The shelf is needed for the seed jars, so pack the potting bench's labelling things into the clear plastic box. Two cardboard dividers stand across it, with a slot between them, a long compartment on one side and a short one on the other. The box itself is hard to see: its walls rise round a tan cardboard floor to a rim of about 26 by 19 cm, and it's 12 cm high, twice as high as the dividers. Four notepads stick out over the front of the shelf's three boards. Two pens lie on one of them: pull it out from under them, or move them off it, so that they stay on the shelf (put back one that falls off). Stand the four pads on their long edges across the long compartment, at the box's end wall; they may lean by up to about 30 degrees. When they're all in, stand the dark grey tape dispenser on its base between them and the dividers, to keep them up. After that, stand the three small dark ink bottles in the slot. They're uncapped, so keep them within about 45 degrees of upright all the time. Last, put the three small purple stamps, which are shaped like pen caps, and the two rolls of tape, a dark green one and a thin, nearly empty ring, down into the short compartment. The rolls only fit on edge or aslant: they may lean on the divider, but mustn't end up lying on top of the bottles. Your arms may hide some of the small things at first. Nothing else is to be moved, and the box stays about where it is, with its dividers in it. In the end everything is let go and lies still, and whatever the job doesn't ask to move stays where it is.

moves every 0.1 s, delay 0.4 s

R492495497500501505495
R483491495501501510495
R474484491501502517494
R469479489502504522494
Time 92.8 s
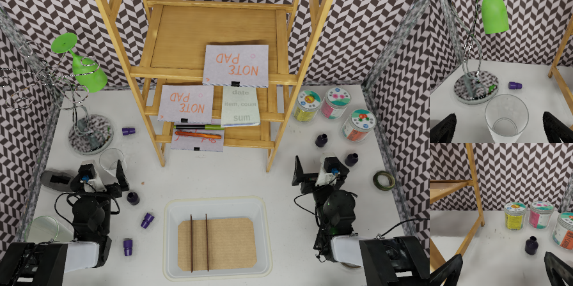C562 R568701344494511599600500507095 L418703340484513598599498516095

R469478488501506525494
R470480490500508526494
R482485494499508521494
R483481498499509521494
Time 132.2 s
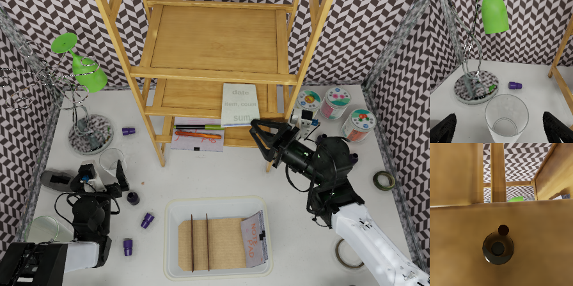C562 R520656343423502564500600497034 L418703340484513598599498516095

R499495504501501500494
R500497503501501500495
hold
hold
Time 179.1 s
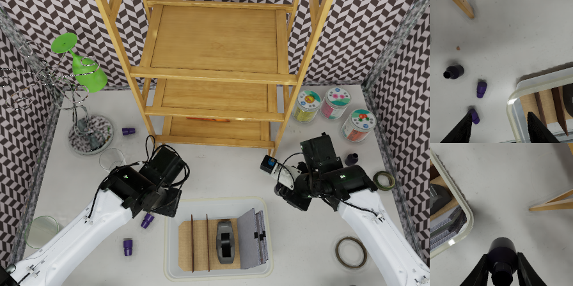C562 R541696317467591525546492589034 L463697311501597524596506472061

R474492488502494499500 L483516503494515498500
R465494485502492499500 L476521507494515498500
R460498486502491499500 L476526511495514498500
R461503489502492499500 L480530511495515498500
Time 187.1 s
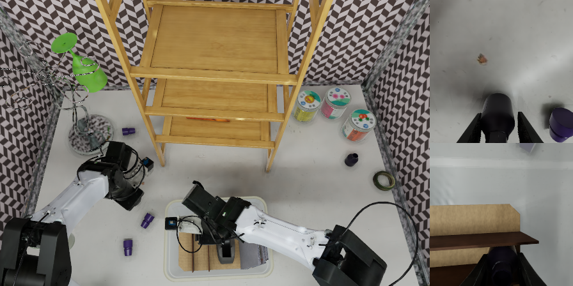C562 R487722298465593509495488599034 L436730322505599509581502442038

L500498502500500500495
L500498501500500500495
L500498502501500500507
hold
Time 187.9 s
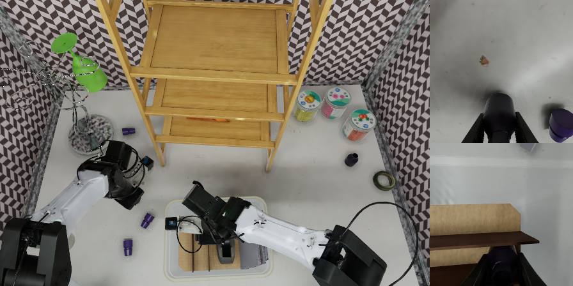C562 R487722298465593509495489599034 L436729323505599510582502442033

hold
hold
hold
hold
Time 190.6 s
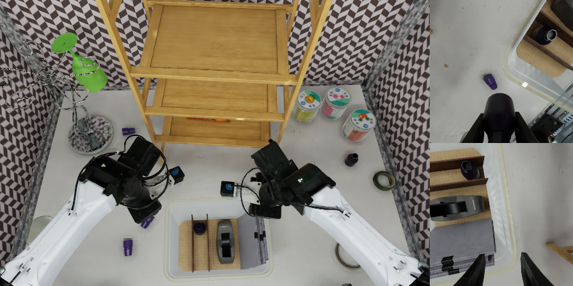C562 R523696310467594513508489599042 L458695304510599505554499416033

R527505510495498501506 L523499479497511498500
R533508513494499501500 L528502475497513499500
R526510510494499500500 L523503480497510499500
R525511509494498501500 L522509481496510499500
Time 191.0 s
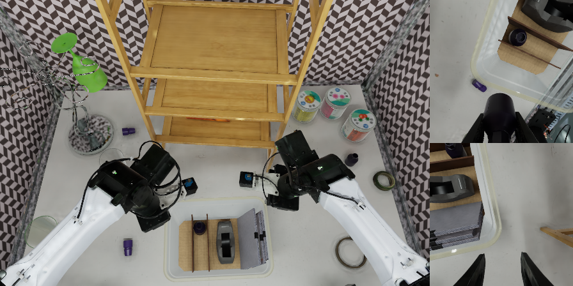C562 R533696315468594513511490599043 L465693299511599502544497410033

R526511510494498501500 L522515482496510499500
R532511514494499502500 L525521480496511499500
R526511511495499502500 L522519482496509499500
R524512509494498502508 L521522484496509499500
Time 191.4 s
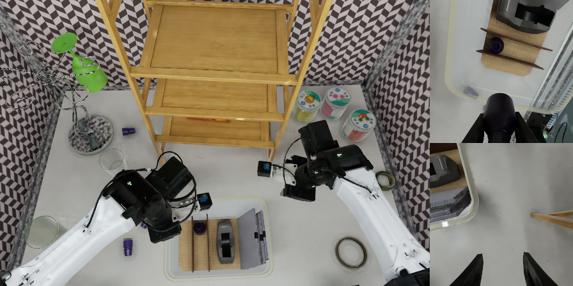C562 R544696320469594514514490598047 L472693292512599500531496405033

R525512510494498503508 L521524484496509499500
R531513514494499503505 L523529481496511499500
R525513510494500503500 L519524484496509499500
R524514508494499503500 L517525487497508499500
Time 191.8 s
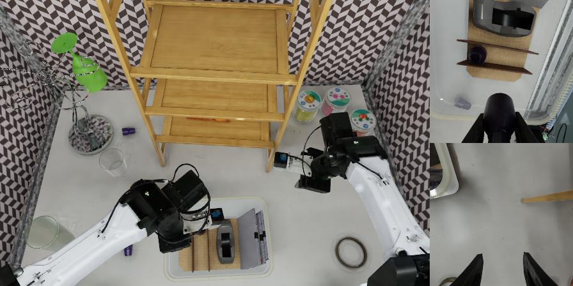C562 R555698327470594514517491598051 L479697287512599496521494402033

R525513509494499503500 L516526488498507498500
R530514513494500503500 L516531486497508499500
R525514509494500503500 L514526488497507499500
R524515507494499504500 L511517493498505499500
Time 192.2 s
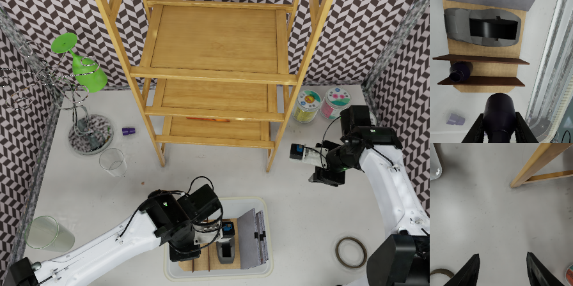C562 R566700333470594514520492598055 L484704282511599494512492401033

R525516508494499504500 L507509497498503498500
R530517512494500504500 L504505497498503499500
R524517507493501504500 L502505496498503500500
R523517506493500505500 L501506496498503500500
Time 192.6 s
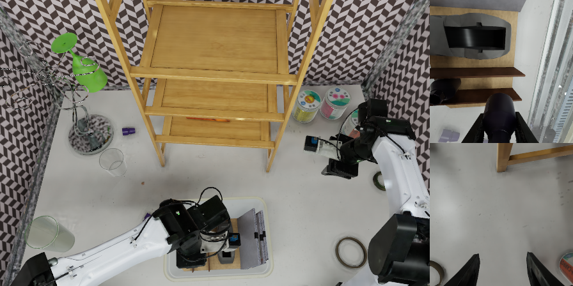C562 R576701338471595514522492597055 L488711279511599492507491401033

R524518507493500505500 L501506495497503500500
R530519511494501505500 L500505495498502500500
R521519504493501505500 L501504496
R519520502493501505500 L500502498
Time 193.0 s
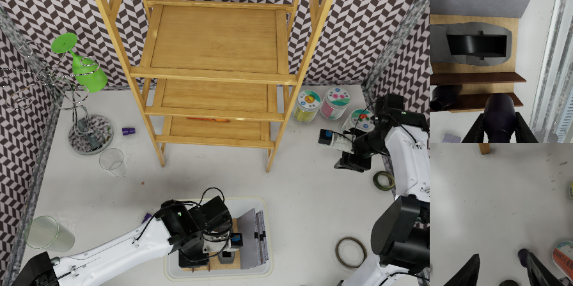C562 R586704344471595514524493597055 L488711280512599493506492401033

R516520503493500505500
R519521506494500505500
R517522502493501505500
R513523498493501506500
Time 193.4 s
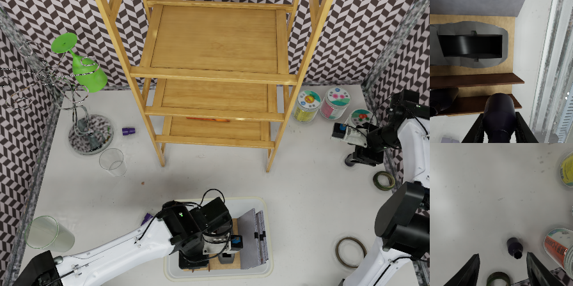C562 R597706349472595515527493596055 L489712279512599491504490401033

R507521497493500506500
R504520497494500506500
R502520497494500506500
R501519496494500506500
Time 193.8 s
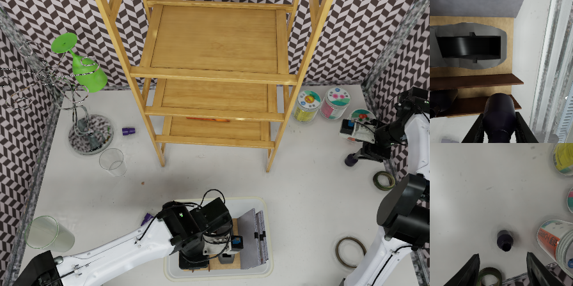C562 R604709354472595515528493596055 L489712279512599491504490401033

R501519496494500506500
R501519496494500506500
R501519496494500506500
R499518495494500506500
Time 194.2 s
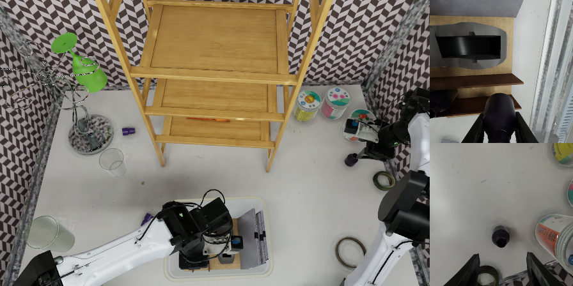C562 R607711355472595515529493596055 L489713278512599490504490401033

R496516494494500506500
R494515492494500506500
R494514492494500506500
R494514492494500506500
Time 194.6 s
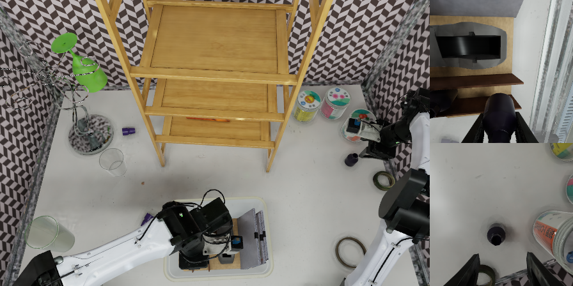C562 R609713356472595516529493595055 L489713278512599490504490401034

R494514492494500506500
R495513493495500505500
R496508495496500503500
R498503497
R499501498
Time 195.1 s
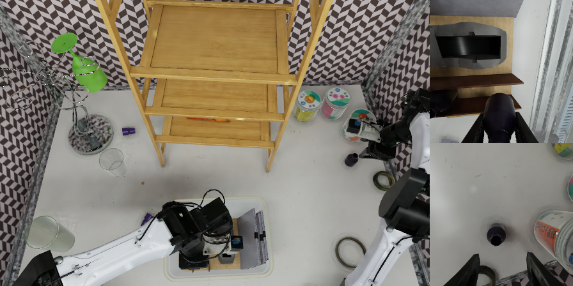C562 R608714356470594513529496596055 L489713278512599490504490401034

R499500500
hold
hold
hold
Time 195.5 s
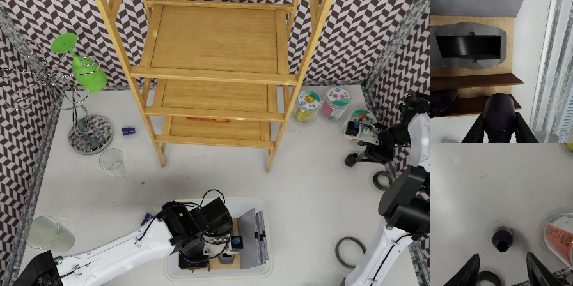C562 R608716354467594510529500596055 L489713278512599490504490401034

L501499500
L502499499
L502499499
L502499499
L502502499499500501500
L501505499498500502500
L501508499498500503500
L500510499497500504500
L501508499498500503500
L500508499498500503500
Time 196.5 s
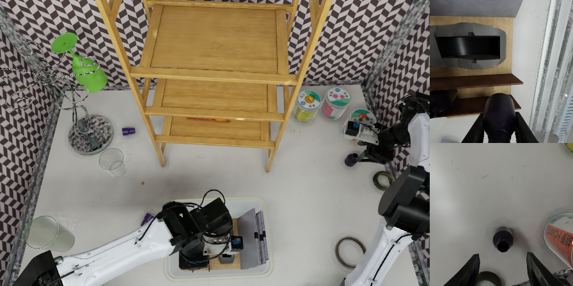C562 R608716354467594510529500596055 L489713278512599490504490401034

L500507499498500503500
L501507499498500503500
L501505499
L501502500
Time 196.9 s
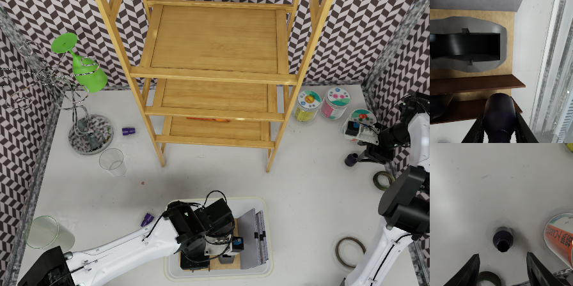C562 R608716354467594510529500596055 L488716278508599488504488401034

hold
hold
hold
hold
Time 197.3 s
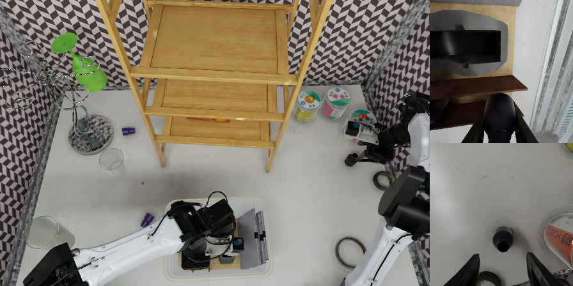C562 R608716354467594510529500596055 L488718278506599487505486401034

hold
hold
hold
hold
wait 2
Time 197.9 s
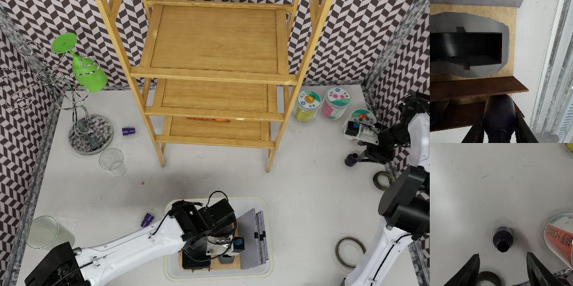C562 R608716354467594510529500596055 L489717278506599487505486401034

hold
hold
R500510500 L501506500502500496500
R499518501 L501511500503500494500
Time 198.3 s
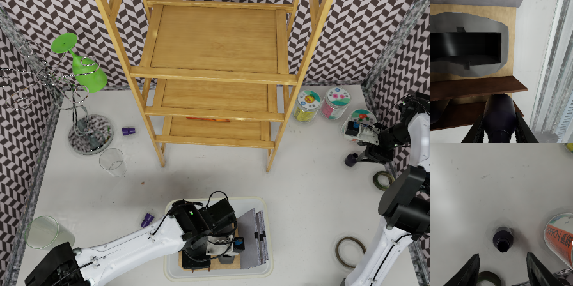C562 R608716354467594510529500596055 L488717278506599486505486401034

R499520500 L500512500503500493500
R499521499 L502509501503500494500
R499519500 L504505502503500494500
R499519500 L504505503503500495500
R498517500 L502505502502500496500
R498515500 L502504501502500497500
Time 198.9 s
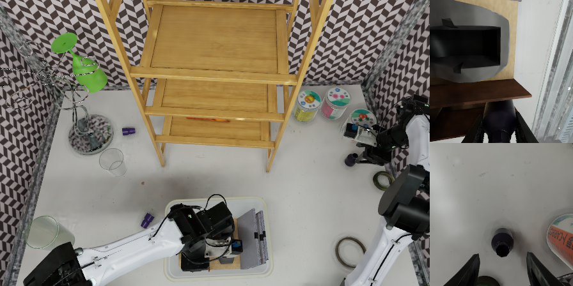C562 R608720355468594510529499596055 L488721277507599487504487401034

R497514499 L501503501501500497500
R497514498 L500502501
R496515498
R496513498
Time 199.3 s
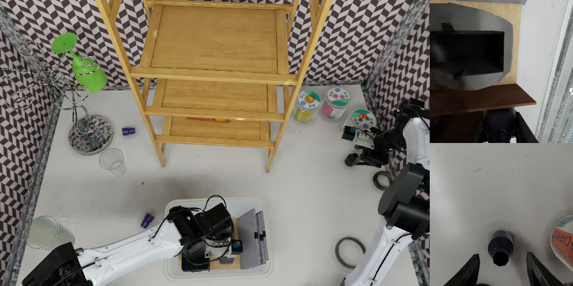C562 R608724355468594511529499596055 L489723278509599488504488401034

R496510498499500501495
R496507498499500501495
R496506497499500501494
R496506497499500501494 L501498500
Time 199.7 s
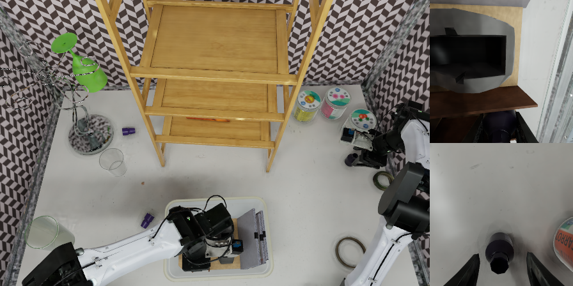C562 R608727355468594511529498596055 L489723278510599489504488401034

R495506496498500501494 L501498500
R496503497499500501494
R497501499500500501494
R498500500500500500494
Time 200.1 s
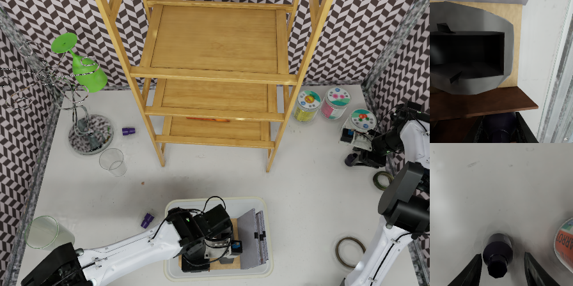C562 R608728355468594512529498596047 L489724278511599489504488401034

R498499501500500500494
R499498501500500500494
R499498501500500500494
R501498500500500500494
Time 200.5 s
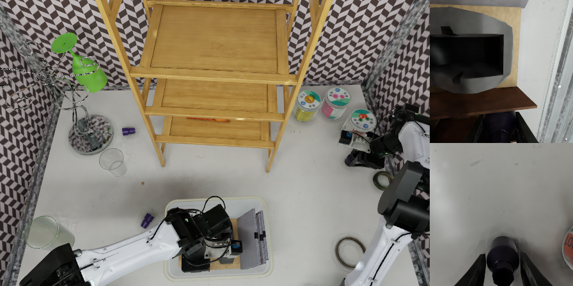C562 R607729354467594510529500596039 L489723278512599489504489401034

R501498500500500500495
R500498500501500500495
R501498500500500500507
hold
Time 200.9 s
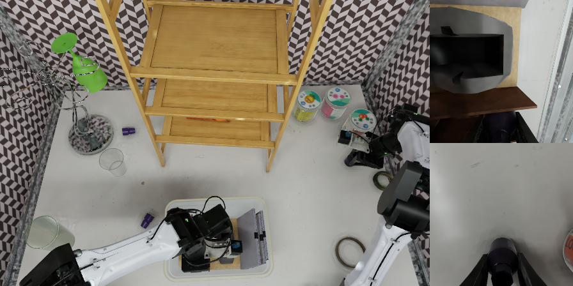C562 R607729355467594510529500596034 L489723278512599489504489401034

hold
R501498500
R501498501
R501498501
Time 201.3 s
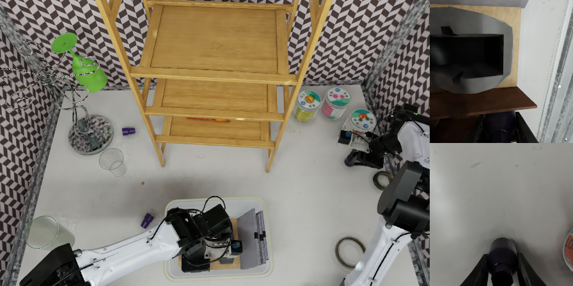C562 R607729354467594510529500596033 L489723278512599489504489401034

hold
hold
hold
hold
hold
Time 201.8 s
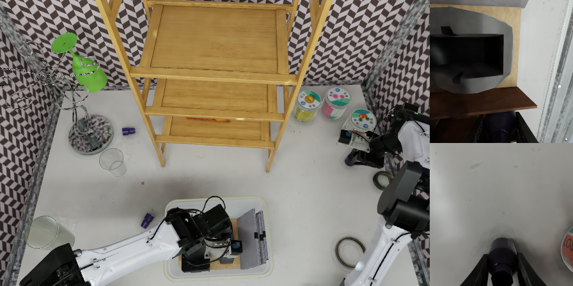C562 R607729355468594510529500596033 L489723278512599489504489401034

R501490499 L500500500500501500514
R502479499 L500500500500501500508
R492472494501500500500 L499496501
R480470488502499500500 L500491502
R467471481 L500481503
R460466481504498500500 L501472505
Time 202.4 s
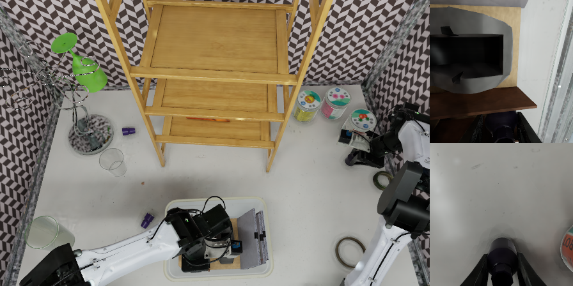C562 R607727355468594510529500596033 L489723278512599489503489401044

R464469488506499499500 L500472505
R465474490507499500500 L494474508501496500500
R465478490507500500500 L489477511501493500500
R463480488506500501500 L487477514502491500500
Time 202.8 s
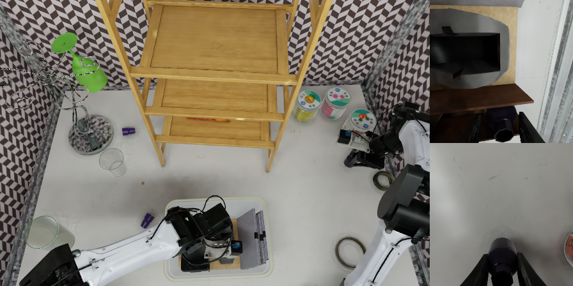C562 R600721349467594508528502596033 L489720278512599489503489401042

R460477488507500500500 L486476519503489499500
R460476489508500501500 L485477521504487499500
R460477488508500501500 L483478523505485499500
R459478487507500501500 L481480525505484499500
